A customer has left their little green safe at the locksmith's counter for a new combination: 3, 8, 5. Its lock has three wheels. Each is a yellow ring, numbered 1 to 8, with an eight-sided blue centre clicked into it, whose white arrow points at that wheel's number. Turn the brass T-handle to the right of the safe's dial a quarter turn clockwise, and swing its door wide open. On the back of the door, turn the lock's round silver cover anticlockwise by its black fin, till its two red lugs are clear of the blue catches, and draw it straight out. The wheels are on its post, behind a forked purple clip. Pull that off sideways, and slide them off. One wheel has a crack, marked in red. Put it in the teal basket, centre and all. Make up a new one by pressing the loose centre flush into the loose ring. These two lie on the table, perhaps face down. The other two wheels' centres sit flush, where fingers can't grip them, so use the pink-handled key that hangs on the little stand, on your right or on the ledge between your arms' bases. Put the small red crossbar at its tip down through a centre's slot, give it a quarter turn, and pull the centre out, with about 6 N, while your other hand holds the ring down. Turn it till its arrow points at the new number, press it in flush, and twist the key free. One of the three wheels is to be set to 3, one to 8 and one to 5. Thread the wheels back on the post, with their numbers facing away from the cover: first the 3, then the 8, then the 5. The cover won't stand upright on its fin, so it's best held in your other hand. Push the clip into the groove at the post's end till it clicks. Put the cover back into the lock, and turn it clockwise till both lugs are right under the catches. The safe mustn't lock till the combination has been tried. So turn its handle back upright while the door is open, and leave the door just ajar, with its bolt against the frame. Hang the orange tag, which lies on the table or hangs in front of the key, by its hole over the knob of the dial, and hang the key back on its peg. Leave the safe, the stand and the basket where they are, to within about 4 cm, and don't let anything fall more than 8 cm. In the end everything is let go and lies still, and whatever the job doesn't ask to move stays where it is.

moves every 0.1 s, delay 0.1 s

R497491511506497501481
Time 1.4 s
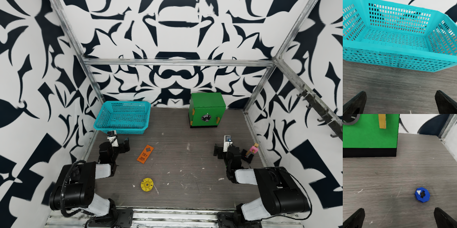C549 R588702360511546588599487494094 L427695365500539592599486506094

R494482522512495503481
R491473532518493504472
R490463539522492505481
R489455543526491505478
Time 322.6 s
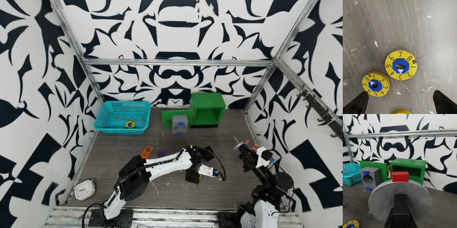C549 R589654333457494590590496543014 L537698316517598508475512404089

hold
L500502500
L500502499
L500502499
L503512501497501505500
L507520502495501509500
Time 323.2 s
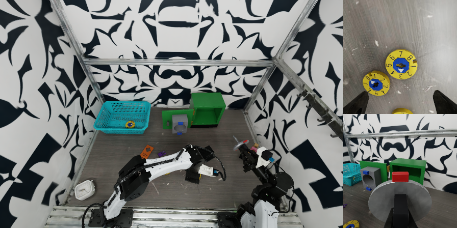C549 R589654333457494590590496542014 L538698316517598508475512404089

L509528503493501512500
L504532499492501515500
L497523496493501512500
L494517495494501510500
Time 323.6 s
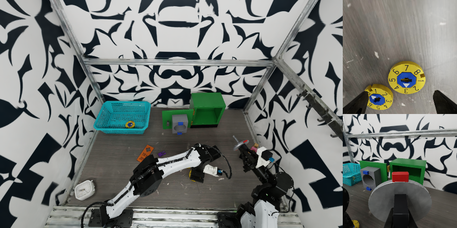C549 R589655333457494590590496543014 L543707319507600503474505404089

L492514494495501508500
L496511496497500505500
L495514496497500504500
L495514496498500503500
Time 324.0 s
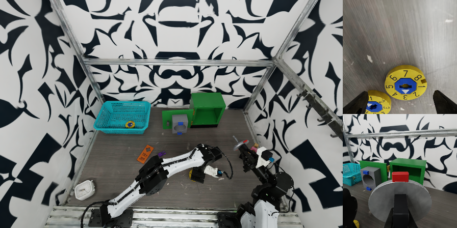C549 R589655333457494590590496543014 L543710318502600501473502404089

L496514496498500502500
L496516497
L496518496
L497518497
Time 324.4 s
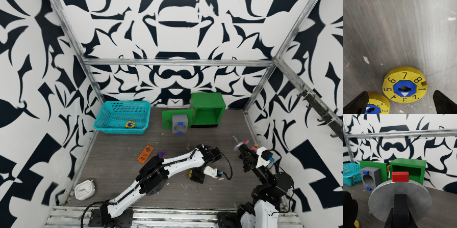C549 R589655333457494590590496543014 L542711318502600501473501404089

L497517497
L497514497
L497512497
L497511496
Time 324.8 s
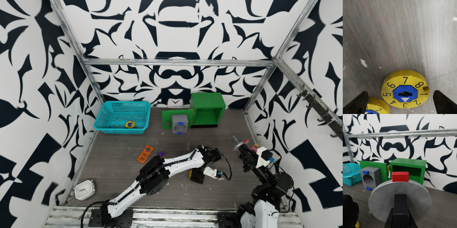C549 R589655333457494590590496543014 L543713318502600501473501404089

L496511496
L496511496
L496510496498500502500
L496510496498500502500
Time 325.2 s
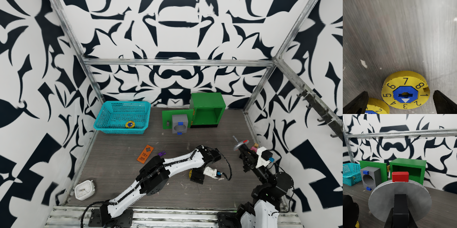C549 R589655333457494590590496543014 L543713318502600501473502404089

L496510496498500502500
L496510496498500502500
L496510496
L496510496
L496509497
L498506497
L500502498
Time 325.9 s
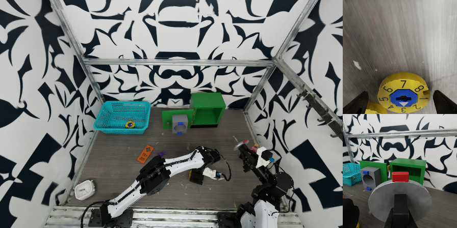C549 R589655333457494590590496543014 L541715318500600500473500404089

hold
hold
L501500499499500500471
L501500499499500500471
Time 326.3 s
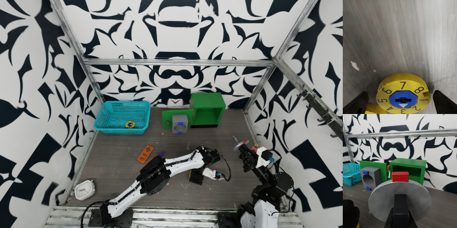C549 R589655333457494590590496543014 L541715318500600500473500404077

L501499499499500500484
L501499499500500500494
L501499499500500500494
L501499499500500500494
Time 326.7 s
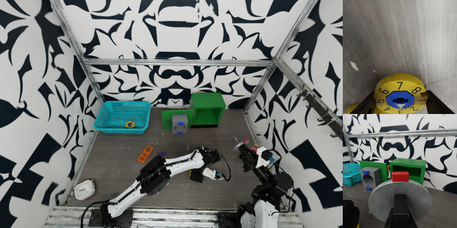C549 R589655333457494590590496543014 L541716318500600500473500404067

L501486499500500500504
L500473499
L494461499499499494500
L487453499499498489500
L472446497498497478500
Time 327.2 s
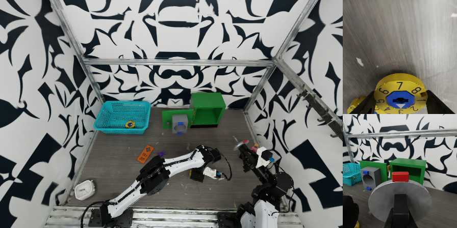C549 R589655333457494590590496543014 L539712316499600498473497404067

L469434502499495465500
L470428507500493456500
L479428511502493451500
L485434509502495450500
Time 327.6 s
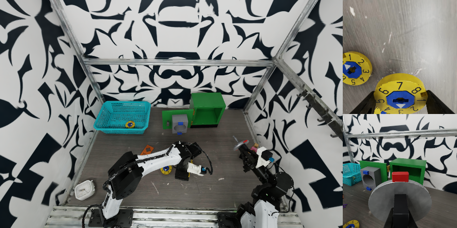C549 R589655333457494590590496543014 L520697316526596494483499401067

L484438504501497451500
R480501495499490500490 L481438503501498451500
R460502491499481500490 L479434502502498451500
R443503487499472499490 L477431501503499451500
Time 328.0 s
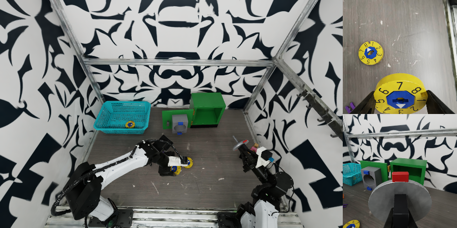C549 R585655333452495588588497548014 L508685317562578497495500400067

R438505484499469499490 L475429498503499451500
R439504483499468499490 L473429496504500452500
R440504483499469499490 L470430494504501452500
R441503484500469499490 L472432493504501453500
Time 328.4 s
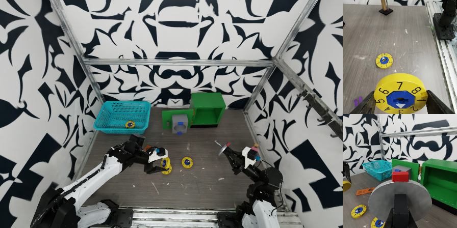C549 R563657328425497566566499576014 L495671319589546505506499400067

R442500484502470498490 L473434491504502453500
R443495485505470498490 L489444489505506465500
R443490486507470498490 L503451489507510478500
R443486487510470499490 L516459491509512487500
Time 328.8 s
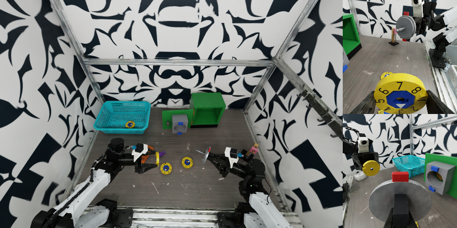C549 R543662323407500536536506593014 L488661319599514509510492401067

R443486487510470500490 L521471492508511492500
R449485488510474501490 L516478495507508495500
R454485489510477502490 L508479498508504496500
R464486493510486502490 L502478500509502496500
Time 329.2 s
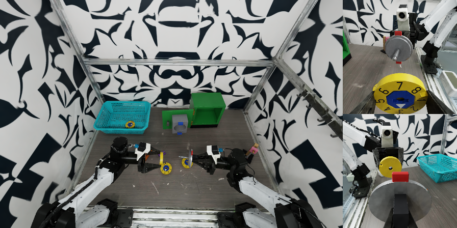C549 R525662320400501508508506600014 L493659317600510501501491400067

R471487496509492502490 L501479500509501496500
R483488499508497502490 L501479499509501496500
R492488503506500502490 L501480499508502497500
R497490505505501502490 L501482499508502497500
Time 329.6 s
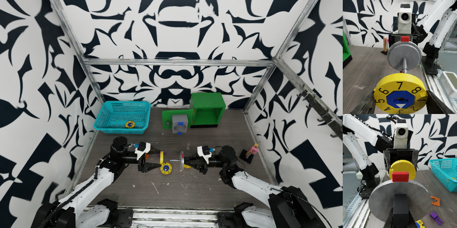C549 R518661318400501500500503600014 L493658318600509501502492400067

R498490505505501502490 L501482498507502497500
R498490504505500502490 L501483498507502497500
R498491504505500502490 L501483498507502497500
R498491503505499502490 L501483498507502497500
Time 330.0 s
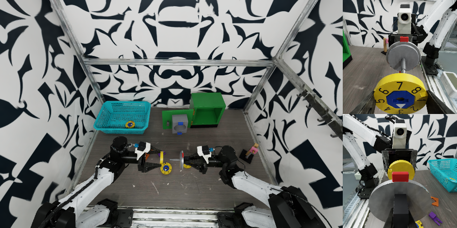C549 R518661318400501501501502600014 L493658318600509501502492400067

R498491503505500502490 L501483498507502497500
R498491503504500502490 L501483498507502497500
R498491503504500502490 L501483498508502497500
R498491503504499502490 L500484498507501497500
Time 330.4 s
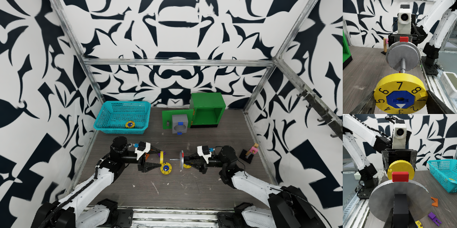C549 R518661318400500501501502600014 L494657318600508501501494400067

R498492503504499502490 L500486498506501498500
R498492503504499501490 L500489498504501498500
R498492502504499501490 L500490498504501499500
R498492502503499501490 L500491498504501499500
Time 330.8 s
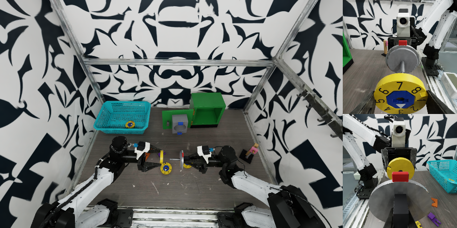C549 R518661318400500501501501600014 L494656318600507500501495400067

R498491502503499501490 L500491498504501499500
R498491502503499501490 L500492498503501499500
R498491502503499501490 L500493498503501499500
R498491502504499502490 L500493498503501499500
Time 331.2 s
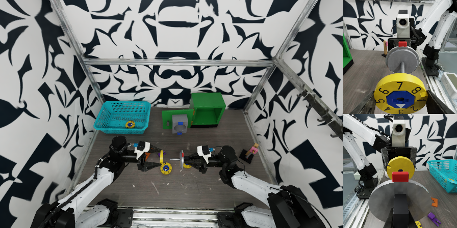C549 R518661318400500501501502600014 L494655318600507500501496400067

R498491502504499502490 L500493498503501499500
R498492501503499501490 L500493498503501499500
R499494501 L500493498503500499500
R499494501 L500493498503500499500
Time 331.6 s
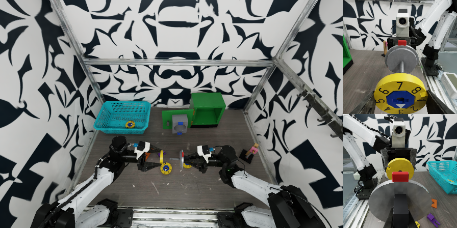C549 R518660319400500501501501600014 L494655318600507500500496400067

R499495501 L500493498503500499500
R499495501 L500493498503500499500
R499494500503499501490 L500493498503500499500
R499494500 L500494499503500499500
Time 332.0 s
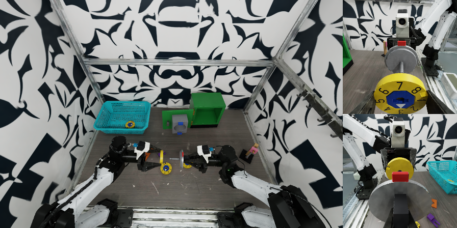C549 R518660319400500501501501600014 L494655317600507500500496400067

R499494500 L500495499
R499495501 L500496499
R499494501 L500497499
R499495501 L500497499
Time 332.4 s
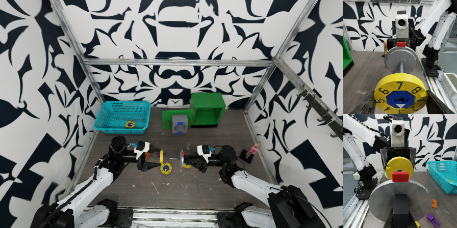C549 R518660319400500501501500600014 L494654317600506500500497400067

R499496500 L500497499
R499496500 L500497499
R499496500 L500497499
R499499500501500500490 L504499499
R499502500500500500490 L507501500501499499500
R499502500 L506502501
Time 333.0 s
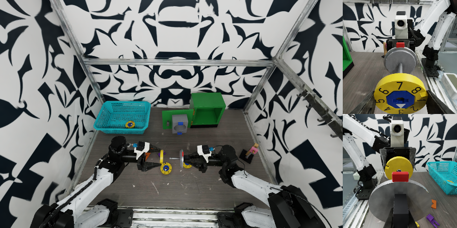C549 R518660319400500501501500600014 L495653317600505499499499400067

L506506504
L506510505498496500500
L506512504498496500500
L506513505497496500500
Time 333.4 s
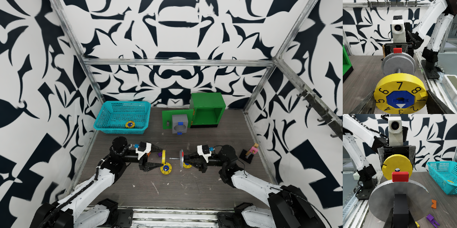C549 R518660319400500501501500600014 L497653316600504499499501400067

L506512506498496500500
L506511506498496500500
L504510506498496500500
L502509505498496500500
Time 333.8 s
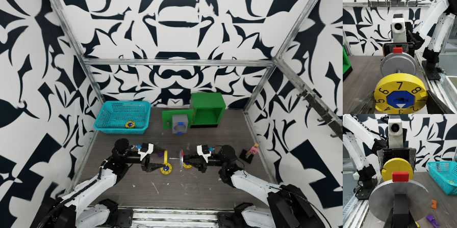C549 R517660319400500501501500600014 L499654316600503499499500400067

L500508505498496500500
L500509504498497501500
L500509504497497501500
L500509504497497501500
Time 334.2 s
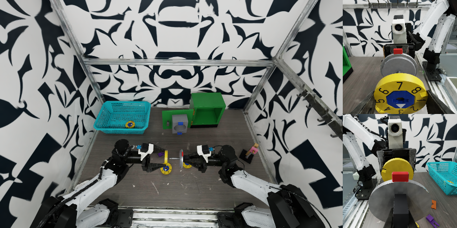C549 R517660319400500501501499600014 L499654316600502500500501400067

L500510504497497501500
L500510504497497502500
L500511504497497502500
L500511504497497502500
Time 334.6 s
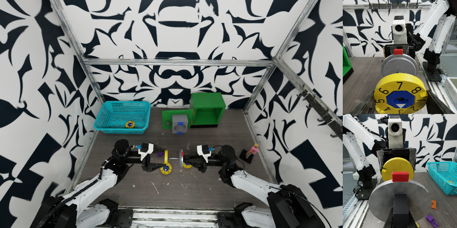C549 R517660319400500501501500600014 L499653317600502500500501400067

L500511503497497502500
L500511503497498502500
L499511503497498502500
L499511503497498502500
L499511504497497502500
L499511504497497502500
L499511504497497502500
L499511504497497502500
L499511504497497502500
L499511504497497502500
L499511504497498502500
L499511503497498502500
L499510503497498502500
L499510503497498502500
L499509503497498501500
L499509503498498501500
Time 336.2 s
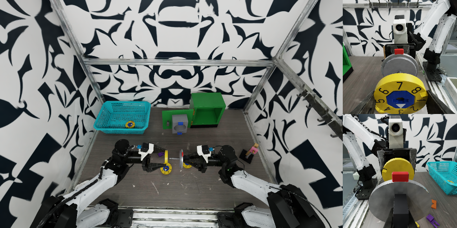C549 R517660319400500501501500600014 L499654317600502500500500400067

L499509503498498501500
L499508503498498501500
L499507503
L499507503
L499506503
L500508504497499501500
L501508504497501501500
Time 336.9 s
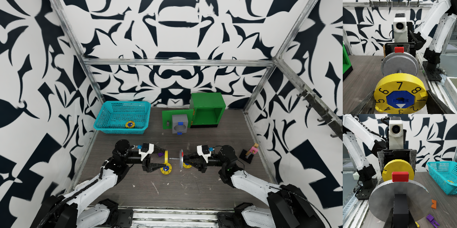C549 R517660319400500501501500600014 L499655317600503500500499400067

L501507504497501501500
L500503503
hold
L500498501
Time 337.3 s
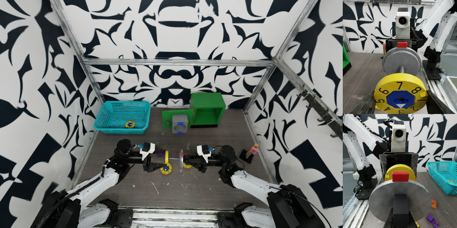C549 R517660319400500501501500600014 L500657318600504500500496400067

hold
L500498500
L500498501
L500498501
L500498501
L500498501
L500498501
L500498500
L500498500
L500497500
L500497500
L500497501
L500497500
L500497501
L500497501
L500497501
L500497501
L500497501
L500498501
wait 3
L501500500
L502500500
L503500500500501500500
L504499501
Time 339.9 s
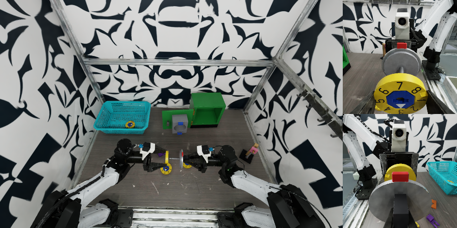C549 R517660319400500501501500600014 L500657318600504499500496400067

L505499501500502500500
L505498500
L506499498500503500500
L506499497500503500500
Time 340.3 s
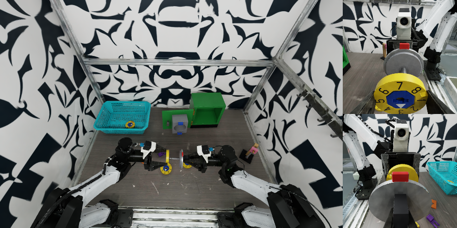C549 R517660319400500501501500600014 L501657319600504499499496400067

L505499497
L503499497
L506499497
L509499497
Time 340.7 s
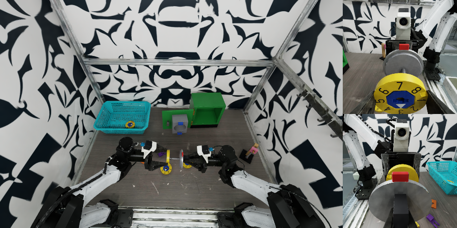C549 R518660319400500501501500600014 L501657319600504498498495400067

L511499497
L513500497
L515499496502501499500
R498498498 L516498495
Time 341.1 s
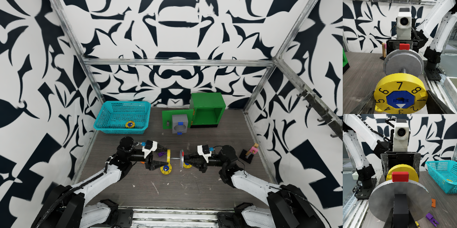C549 R518661320400500502502501600014 L502657320600504499499495400067

R497497497 L500500500500500500500
R496497496 L500500500
R495497495
R496497496 L502500499
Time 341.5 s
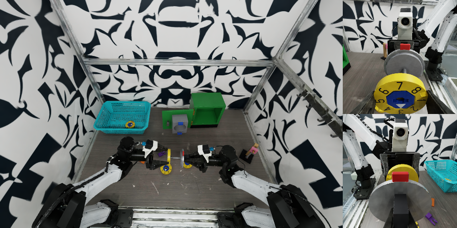C549 R518661320400500503503501600014 L502657320600504499499495400067

R497497496 L502500499
R497497496 L502500499
R497497496 L503500498
R497497496 L503499497
R497497496 L503499496
R497497496 L503499495
R497497496 L503499493501501500500
R497497496 L503499492
R497497497 L503499491
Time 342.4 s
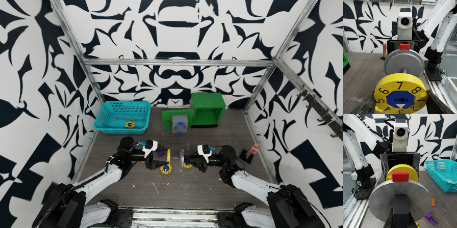C549 R518661320400500503503501600014 L502657320600504499499495400067

R497497497 L503498490
R497497497 L503499491
R498498497 L504499491
R498498497 L504500492
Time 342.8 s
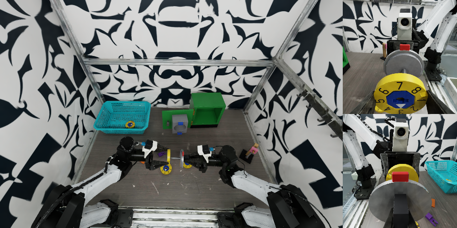C549 R518661320400500503503500600014 L502657320600504499499495400067

R498498497 L504500492
R498498498 L504500492
R498498498 L504500492
R498498497 L504500492
R498498498 L504500492
R498498498 L504500492
R498498498 L504500492
R498498498 L504500492
R498498498 L504500492
R498498498 L500500492502500499500
R498498498 L495499492503498499500
R498498498 L491498491503497499500
R499498499 L488497493503496499500
R500498502 L488499495503495499500
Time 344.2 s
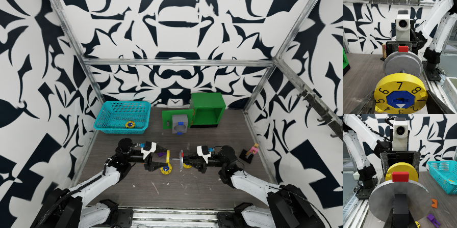C549 R517661318400500500500500600014 L500655318600503500500498400067

R501497503 L488503497501495500500
R501497503 L490505497500496500500
R501497503 L493505498499497500500
R501497503 L496506497
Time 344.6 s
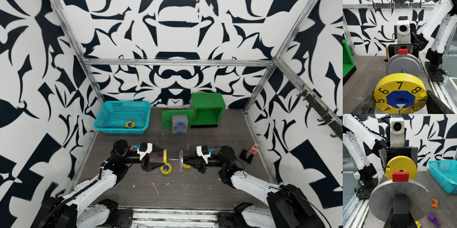C549 R517661318400500500500501600014 L497654318600501504504501400067

R501497503 L498507497
R501497503 L498506497
R501497503 L500506497
R501497503 L501506497498500501500
R501497503 L503506497
R500497502 L504506498498501501500
R500497501 L505506498
R500498501 L506505498498502501500
